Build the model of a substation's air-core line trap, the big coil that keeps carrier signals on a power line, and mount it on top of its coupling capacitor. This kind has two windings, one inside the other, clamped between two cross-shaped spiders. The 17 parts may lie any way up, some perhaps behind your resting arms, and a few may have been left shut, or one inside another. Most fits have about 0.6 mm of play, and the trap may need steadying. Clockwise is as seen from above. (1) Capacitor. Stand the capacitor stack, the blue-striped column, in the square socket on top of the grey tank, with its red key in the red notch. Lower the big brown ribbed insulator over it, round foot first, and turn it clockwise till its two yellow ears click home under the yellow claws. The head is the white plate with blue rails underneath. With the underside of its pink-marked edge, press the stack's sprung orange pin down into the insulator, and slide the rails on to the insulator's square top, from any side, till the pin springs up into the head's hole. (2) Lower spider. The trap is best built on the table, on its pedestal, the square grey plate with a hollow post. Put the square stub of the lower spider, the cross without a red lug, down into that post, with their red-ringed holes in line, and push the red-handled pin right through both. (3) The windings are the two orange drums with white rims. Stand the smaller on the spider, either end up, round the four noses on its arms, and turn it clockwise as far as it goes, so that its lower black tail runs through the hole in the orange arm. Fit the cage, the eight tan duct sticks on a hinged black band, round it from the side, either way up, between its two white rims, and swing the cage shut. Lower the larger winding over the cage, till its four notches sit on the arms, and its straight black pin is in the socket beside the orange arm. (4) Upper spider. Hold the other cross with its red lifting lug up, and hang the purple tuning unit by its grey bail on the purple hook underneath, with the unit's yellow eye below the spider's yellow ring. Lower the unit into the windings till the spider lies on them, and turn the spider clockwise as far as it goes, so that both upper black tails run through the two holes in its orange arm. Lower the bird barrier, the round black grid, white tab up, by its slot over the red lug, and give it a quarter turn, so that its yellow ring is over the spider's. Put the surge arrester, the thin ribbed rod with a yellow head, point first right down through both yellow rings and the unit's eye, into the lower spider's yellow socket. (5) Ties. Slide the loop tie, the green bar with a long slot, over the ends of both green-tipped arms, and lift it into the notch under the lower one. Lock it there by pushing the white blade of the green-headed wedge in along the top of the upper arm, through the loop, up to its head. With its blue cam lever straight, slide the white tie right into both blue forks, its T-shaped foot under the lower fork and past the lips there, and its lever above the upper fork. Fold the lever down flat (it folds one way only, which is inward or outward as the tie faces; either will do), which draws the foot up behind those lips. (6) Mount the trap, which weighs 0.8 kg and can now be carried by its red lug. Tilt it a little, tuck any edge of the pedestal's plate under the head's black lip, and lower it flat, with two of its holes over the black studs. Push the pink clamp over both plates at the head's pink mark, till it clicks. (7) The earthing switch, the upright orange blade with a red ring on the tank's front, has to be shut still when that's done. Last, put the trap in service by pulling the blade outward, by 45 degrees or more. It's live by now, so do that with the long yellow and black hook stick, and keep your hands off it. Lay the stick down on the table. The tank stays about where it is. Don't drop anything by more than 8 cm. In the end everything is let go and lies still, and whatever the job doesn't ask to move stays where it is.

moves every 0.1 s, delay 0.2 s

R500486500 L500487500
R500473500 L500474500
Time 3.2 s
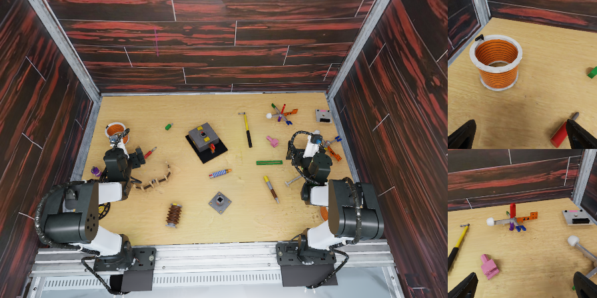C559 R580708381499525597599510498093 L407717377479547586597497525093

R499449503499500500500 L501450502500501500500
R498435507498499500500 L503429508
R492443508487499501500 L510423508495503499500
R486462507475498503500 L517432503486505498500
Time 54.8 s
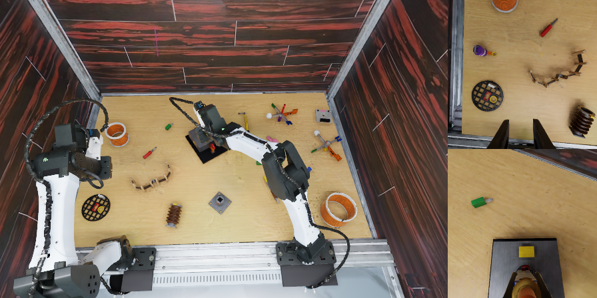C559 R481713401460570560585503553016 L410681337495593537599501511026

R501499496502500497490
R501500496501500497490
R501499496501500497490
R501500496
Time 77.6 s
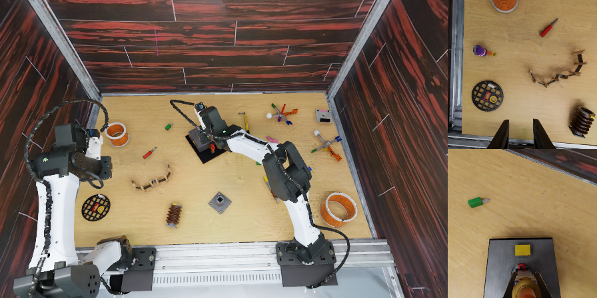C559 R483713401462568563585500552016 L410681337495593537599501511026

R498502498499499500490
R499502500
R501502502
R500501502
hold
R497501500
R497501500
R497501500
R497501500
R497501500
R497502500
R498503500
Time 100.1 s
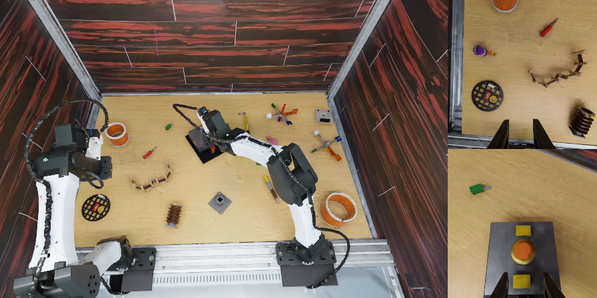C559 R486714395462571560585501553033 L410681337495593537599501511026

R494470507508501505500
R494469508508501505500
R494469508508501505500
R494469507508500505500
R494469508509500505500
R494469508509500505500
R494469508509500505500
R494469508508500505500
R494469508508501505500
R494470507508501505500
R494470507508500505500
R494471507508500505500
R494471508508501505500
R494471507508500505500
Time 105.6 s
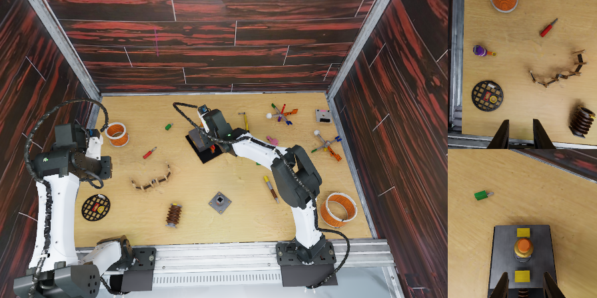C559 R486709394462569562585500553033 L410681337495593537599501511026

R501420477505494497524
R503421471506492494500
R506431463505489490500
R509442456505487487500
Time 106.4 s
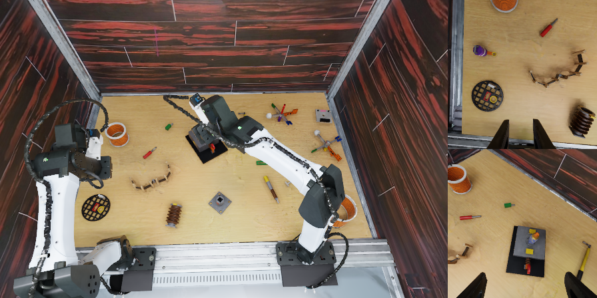C559 R486673376457567560574488566076 L410681337495593537599501511026

R511471454509480481500
R510476456509480481500
R508484471507486486500
R508488473508486486500
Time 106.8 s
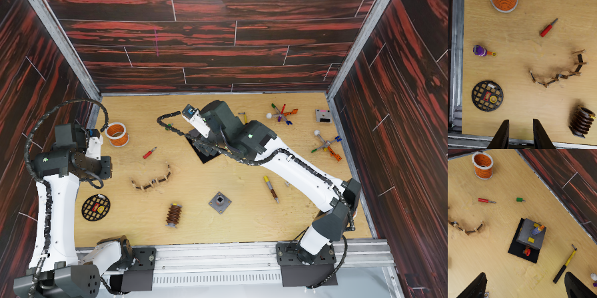C559 R487661360454569557556473578076 L410681337495593537599501511026

R507489471509484486500
R506489467510482484500
R504489463510479484500
R504494465510479483500
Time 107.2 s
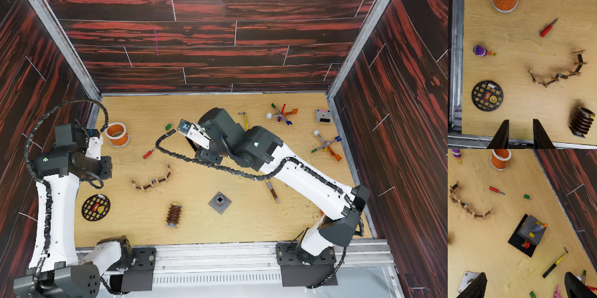C559 R488658350454571554538461584076 L410681337495593537599501511026

R504497468510480483500
R502501469510480483500
R501504471510480483500
R499508472510480482500
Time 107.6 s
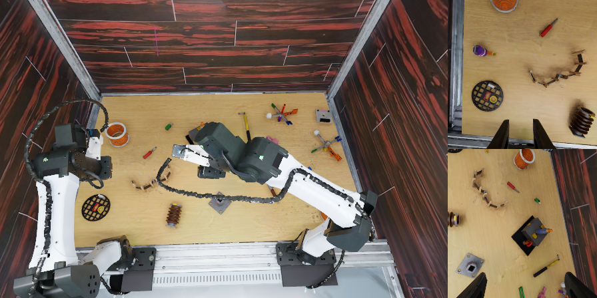C559 R487656338452573550513450586076 L410681337495593537599501511026

R499512473510480482500
R497516473510479482500
R496519474510479481500
R495519475510480482500
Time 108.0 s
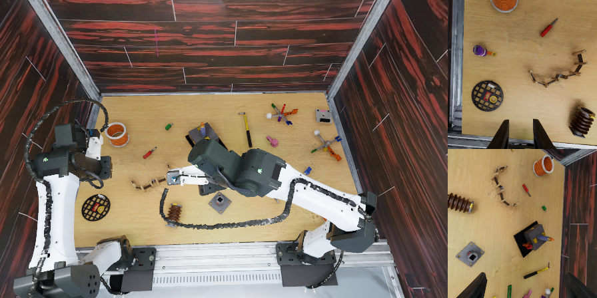C559 R485658328452575546488443581076 L410681337495593537599501511026

R493521475511480482500
R491527476511480481500
R489531477511480481500
R486536479511480481500
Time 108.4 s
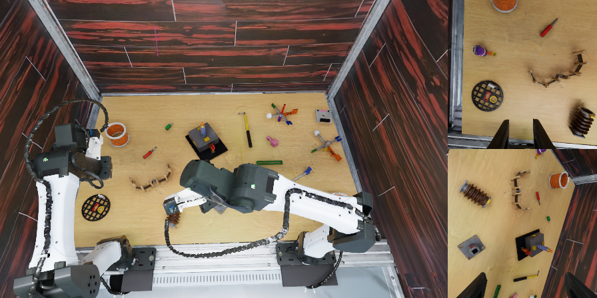C559 R482662318453577542463439570076 L410681337495593537599501511026

R484538479511480481500
R482540481511480483500
R480540481511480484500
R485531488509485488500
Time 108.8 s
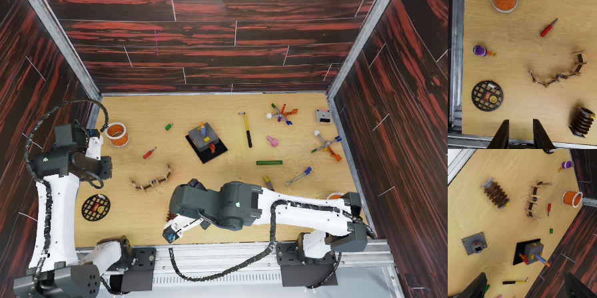C559 R479672309457581540439442554076 L410681337495593537599501511026

R484531490509486489500
R484535491509487490500
R484538491509487489500
R483544493508487489500
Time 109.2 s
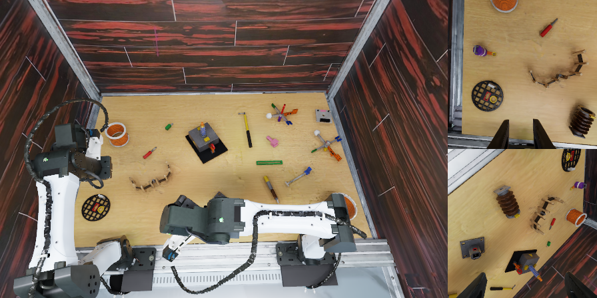C559 R475681303459583539426445539076 L410681337495593537599501511026

R482545496508488490500
R482547497508488491500
R486535499506491493500
R487535503505492494500
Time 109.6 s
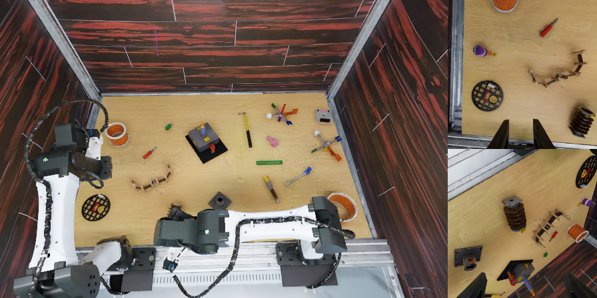C559 R470693299462584539417451526076 L410681337495593537599501511026

R488536508505493495500
R489541510505494495500
R492538508504495494500
R493532511503497496500
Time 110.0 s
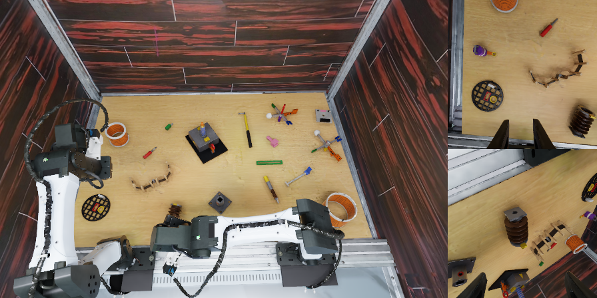C559 R466703299462584539414453517076 L410681337495593537599501511026

R493525512503498497500
R495524513502498497500
R497524511502498496500
R499523509501498496500
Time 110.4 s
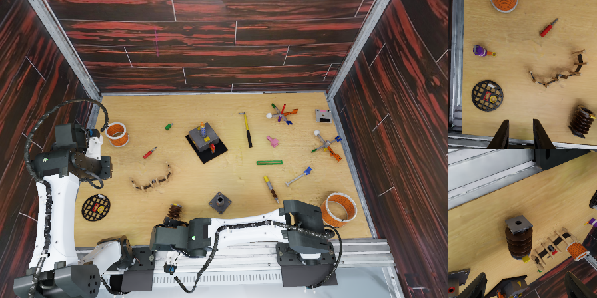C559 R464710301462584539413454514076 L410681337495593537599501511026

R500520507501498496500
R500519506501499496500
R500519506500499496500
R500521506500499495500
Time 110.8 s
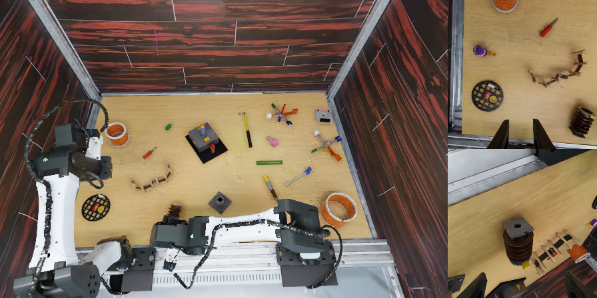C559 R462713303461583540413453513076 L410681337495593537599501511026

R501522507500499495500
R501520505500499495500
R502517503500499496500
R503514502500499496500
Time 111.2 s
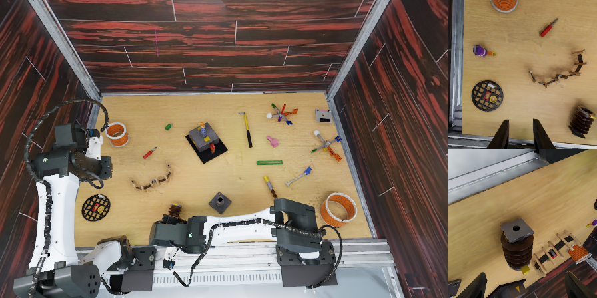C559 R461716304461583540413453513076 L410681337495593537599501511027

R504514502500499495500
R504513502500499495500
R504513502500499495500
R504513502500499495500
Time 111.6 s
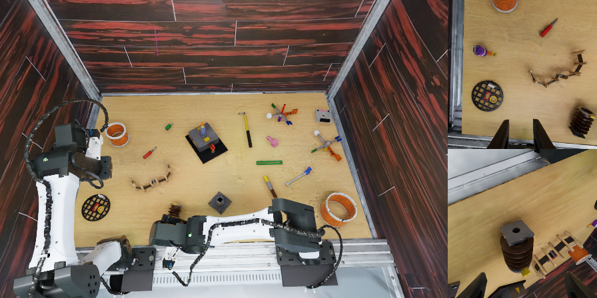C559 R461716304461583541413453513076 L410681337495593537599501511027

R504513502500499495500
R504513502500499495500
R504512502500499496500
R503507501500499497500
R503503500
R502502500
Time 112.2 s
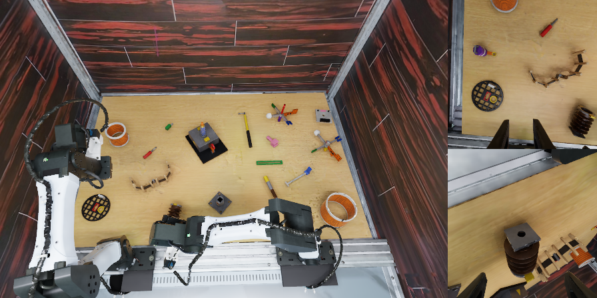C559 R461719305463584541411455512076 L410681337495593537599501511027

R502502500
R502502500
R502502500
R502502500
R502502500
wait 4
